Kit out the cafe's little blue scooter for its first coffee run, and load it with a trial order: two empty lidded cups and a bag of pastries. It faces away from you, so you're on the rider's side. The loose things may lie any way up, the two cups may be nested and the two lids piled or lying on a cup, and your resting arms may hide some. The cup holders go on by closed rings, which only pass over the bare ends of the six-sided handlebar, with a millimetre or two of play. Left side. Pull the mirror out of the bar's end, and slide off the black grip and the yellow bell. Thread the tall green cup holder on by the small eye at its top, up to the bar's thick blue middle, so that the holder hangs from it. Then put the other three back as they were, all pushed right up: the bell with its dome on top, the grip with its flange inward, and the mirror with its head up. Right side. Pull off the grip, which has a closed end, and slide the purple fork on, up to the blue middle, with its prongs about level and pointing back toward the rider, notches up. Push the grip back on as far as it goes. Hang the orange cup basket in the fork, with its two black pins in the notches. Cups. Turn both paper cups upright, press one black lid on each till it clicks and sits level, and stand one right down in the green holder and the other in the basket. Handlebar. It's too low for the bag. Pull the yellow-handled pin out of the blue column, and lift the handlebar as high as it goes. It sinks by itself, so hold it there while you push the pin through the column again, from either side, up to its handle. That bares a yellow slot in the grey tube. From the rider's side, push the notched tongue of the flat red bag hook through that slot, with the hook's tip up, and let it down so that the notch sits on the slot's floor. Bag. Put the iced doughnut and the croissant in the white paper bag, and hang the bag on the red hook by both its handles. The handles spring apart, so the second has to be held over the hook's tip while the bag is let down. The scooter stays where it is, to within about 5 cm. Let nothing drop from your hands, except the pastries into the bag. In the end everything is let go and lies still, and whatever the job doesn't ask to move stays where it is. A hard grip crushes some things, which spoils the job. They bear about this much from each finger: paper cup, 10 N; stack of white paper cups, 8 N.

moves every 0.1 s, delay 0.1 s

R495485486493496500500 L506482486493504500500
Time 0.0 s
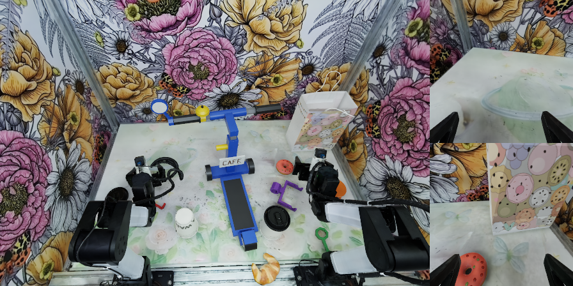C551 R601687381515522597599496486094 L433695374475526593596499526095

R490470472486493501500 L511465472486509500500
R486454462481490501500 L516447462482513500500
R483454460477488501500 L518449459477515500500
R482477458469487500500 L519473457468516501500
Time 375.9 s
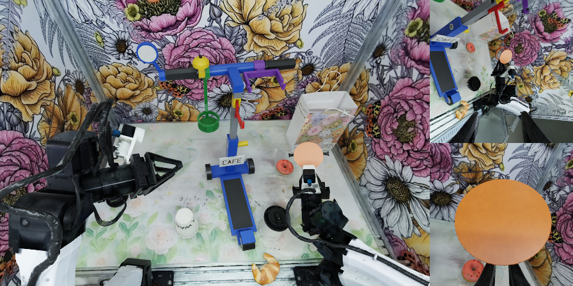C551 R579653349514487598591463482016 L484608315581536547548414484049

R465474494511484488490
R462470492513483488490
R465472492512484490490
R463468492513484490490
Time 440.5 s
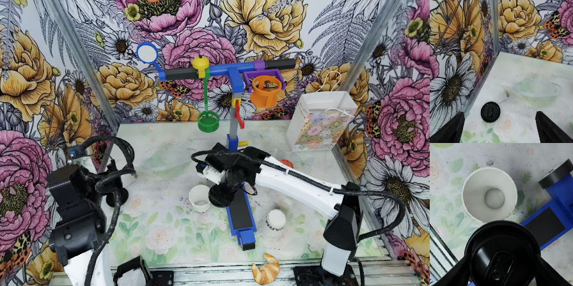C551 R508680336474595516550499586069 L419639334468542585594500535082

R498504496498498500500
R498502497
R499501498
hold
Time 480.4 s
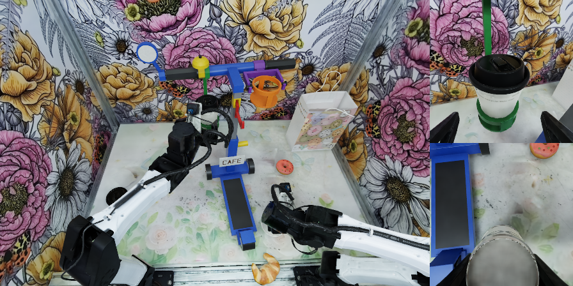C551 R558689321499582557600499503064 L494638383526514596596490475094

L493515469484496476500
L493519469483496476500
R489491508505501507500 L494521470482496476500
R480481515509503513500 L494522470482495477500
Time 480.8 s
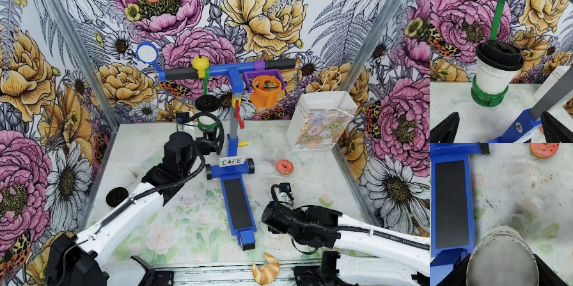C551 R558689322498582558600500503065 L493640373528519594591464481094

R480481515509503513500 L495518479486496483500
R475474519511504517500 L495519479486496483500
R471468523513505520500 L494521477485496482500
R475471520512505518500 L495519481487497486500
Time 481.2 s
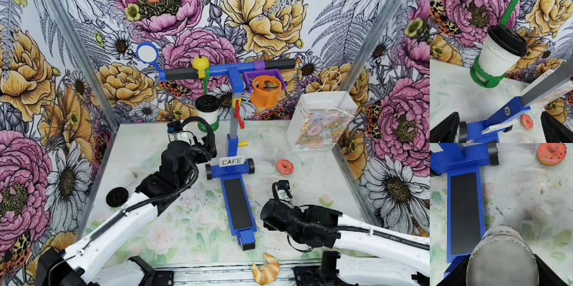C551 R552686325490577563599511502065 L493644366529524593582445488094

R472466521513505521500 L494517478487497485500
R468463522513506524500 L494518477486496483500
R464459524514506528500 L495522471483496480500
R462457525514507530500 L494522469482496478500
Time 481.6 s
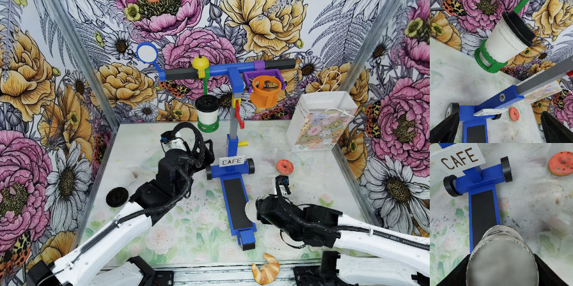C551 R546681329482570569597525500065 L492646359532527591573432495094

R462458524513507531500 L493522469482496478500
R461459523512506532500 L493524469481496478500
R462461521511505533500 L495525468481496478500
R463464519511504534500 L496525469481496478500
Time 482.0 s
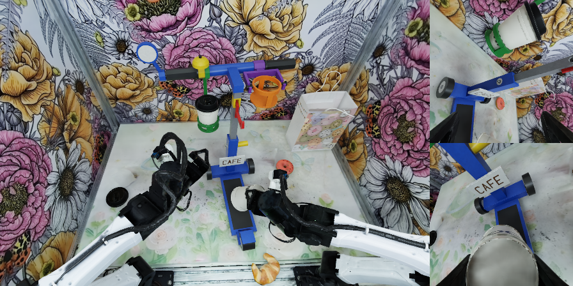C551 R535672336468555577586551499065 L491649348537531588552415508094

R463469516509503534500 L495526469480496478500
R463472514508502534500 L494525469480495478500
R463472511508501534500 L494525469480495478500
R462472509508499535500 L494525469481496478500
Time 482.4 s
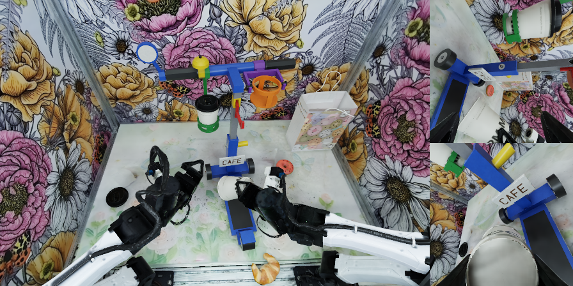C551 R526668340459541581570571500065 L491653338544533584529407522094

R463473506507497536500 L494522480485496486500
R463474504507496537500 L495518490489496493500
R464474500507495537500 L497512497493497498500
R466473497507494536500 L497513500495498501500
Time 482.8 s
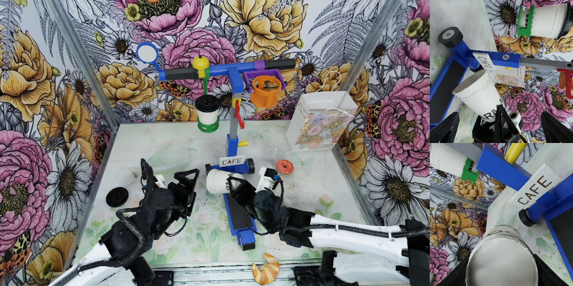C551 R518668343451526583550587502065 L490655333547534582514406530094

R473472495506494530500 L497511500496498502500
R477472494506494529500 L497511500496499503500
R481473493506494527500 L498510500497499503500
R481479492506494525500 L498507500498499502500
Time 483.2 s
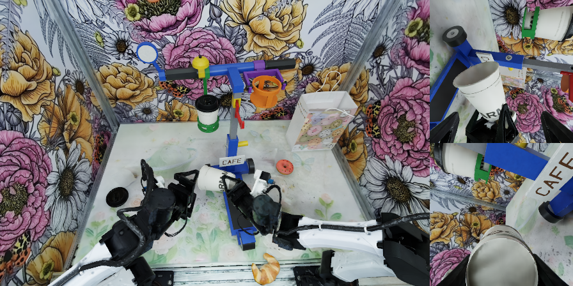C551 R513666343445514583532595506065 L490656332546536581514407533094

R484481492505494520500 L499503500
R486480491506494521500
R487479490506494522500
R487483488506494523500
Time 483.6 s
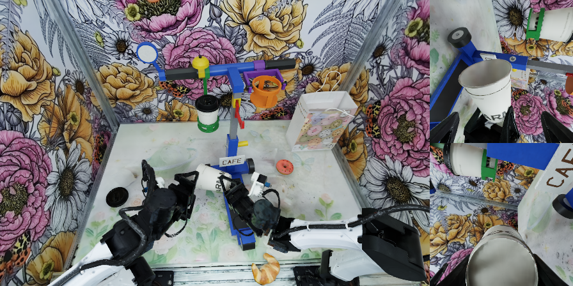C551 R509666342443502582516598509065 L490658332545538581516407534094

R488483489505494520500
R492480491505495516500
R495478493504496513500
R496481493503496510500
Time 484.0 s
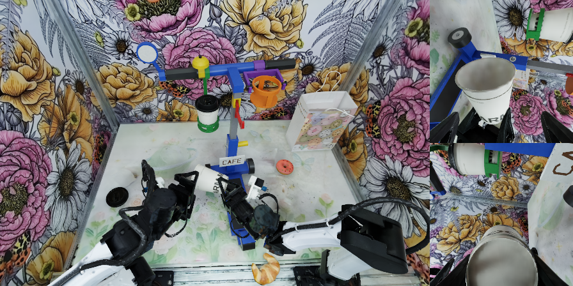C551 R508665341442493581504599512065 L490658332545538581516407534094

R495487493502496507500
R495490493502496505500
R495492494502496504500
R496495496501497502500
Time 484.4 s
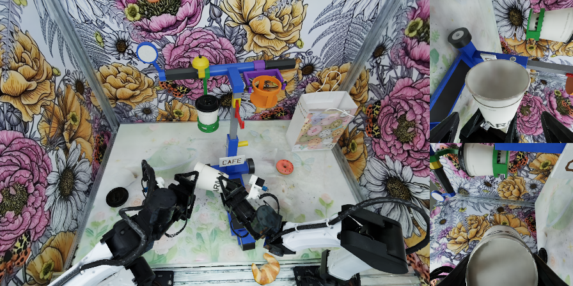C551 R507662340441489580499599513065 L490658332545538581516407534094

R497499498
R498501499
R499501499
hold
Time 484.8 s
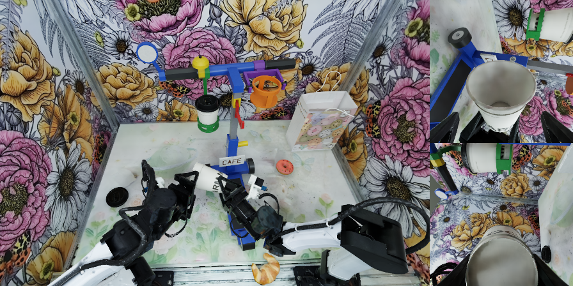C551 R507661339440488579497599514065 L490658332545538581516407534094

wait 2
L506503508501501501500
L510506514501502502500
L514508517501503502500
L512505514501504501500
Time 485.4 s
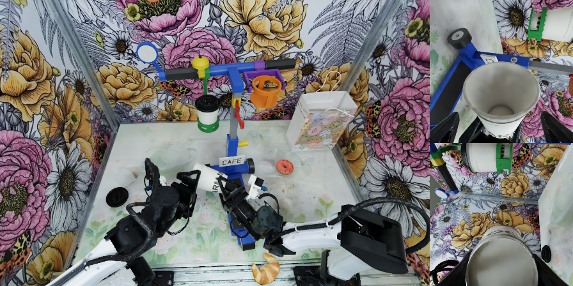C551 R507661339439488579497599514065 L492660336544540581518408536094

L511502511502504500500
L509501509502503499500
L508500508503503499500
L507501507502502499500
